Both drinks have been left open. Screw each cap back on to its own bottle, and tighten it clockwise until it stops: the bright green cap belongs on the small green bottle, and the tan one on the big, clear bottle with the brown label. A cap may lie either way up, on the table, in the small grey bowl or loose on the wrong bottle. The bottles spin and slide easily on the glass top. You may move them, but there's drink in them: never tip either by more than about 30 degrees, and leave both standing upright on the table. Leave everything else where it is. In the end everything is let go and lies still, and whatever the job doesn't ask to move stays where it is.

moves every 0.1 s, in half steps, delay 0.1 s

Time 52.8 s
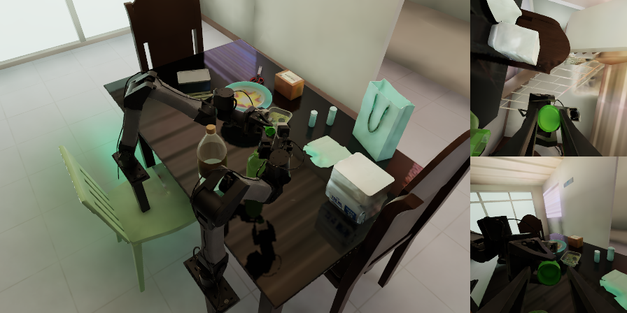C546 R532687462488484598598514514054 L533688463588501452511402519032

L498496499
R498498482498498499500 L494506523506498500490
R496496463498494499500 L492518548512498502490
R495504418496490492537 L469536587546482508490
R498516379495490485537 L448552617579468515490
R493560370490486473520 L421552616608466523490
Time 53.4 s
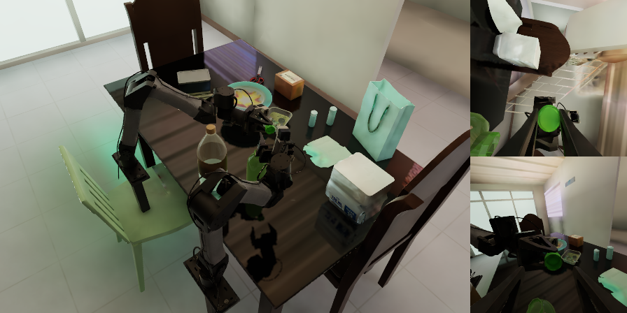C546 R532687454487486598598513515081 L533691469590506456511401508032

R480594381488482462500 L404534604627468526490
R471624401488478462500 L398530591635478533490
R470638411490478463500 L395544592640484543490
R471648431492484476500 L395554592640494554490
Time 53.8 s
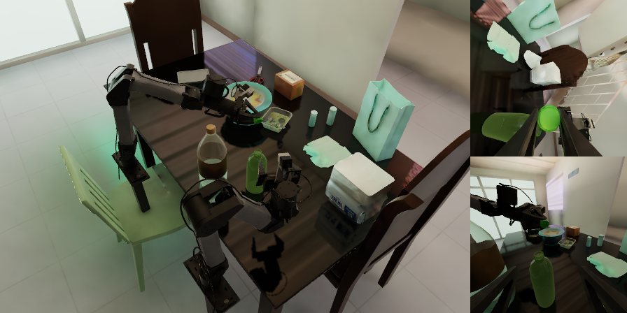C546 R533702435483494598598506517091 L522692483594530482519413455032

R474656446492492487500 L395542586639502557490
R471614503494496492500 L398520574628512558490
R474566550498498493500 L399506564618516556490
R478524562502498488500 L420494546588514544490
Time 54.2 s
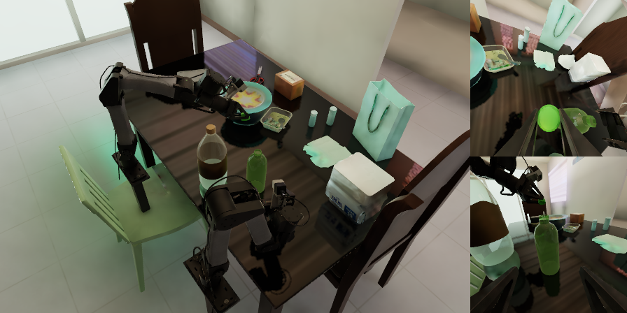C546 R529723429479500598597508521091 L512697494583554509533464413032

R485510554503498491500 L436490532561510532490
R507502528503504492500 L452490521535506521490
R516502516502506494500 L463488515519502513490
R516500510502506494500 L469484508508500507490
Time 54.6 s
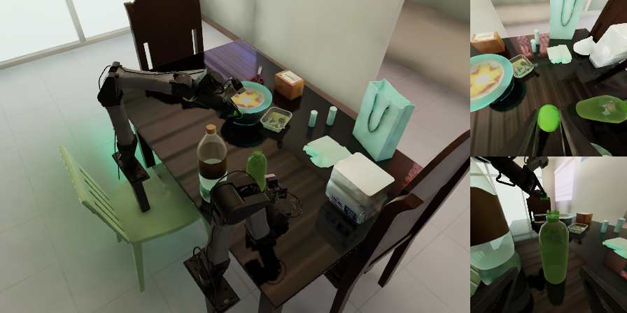C546 R524726435475501597597505525091 L506698498576562522530497405032

R514500509501504496500 L473482505
R512500508 L475480504
R511502510 L476480502
R508502507 L480480502
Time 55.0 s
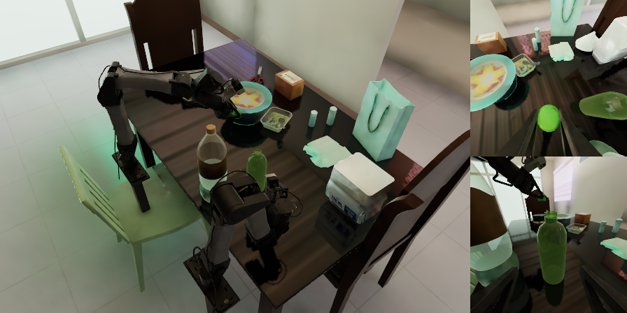C546 R525725436476501597597504524091 L504698499574563523530500405032

R505504504 L487484502
L495494502
L499504502
L500506500
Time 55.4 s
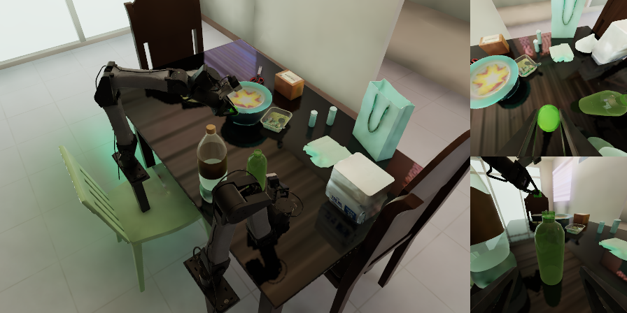C546 R526726436477501597597504523091 L502695499575562524530500405032

L502506501
L502504501
L502504501
L502504501
L502504501
L502504501
L502504501
L502504501
L502504501
L502504501
L502504501
L502504501
L502504501
L502504501
R500498513500502500500
R500498523 L502504501
R497498539500504500500 L502504501
R496500547
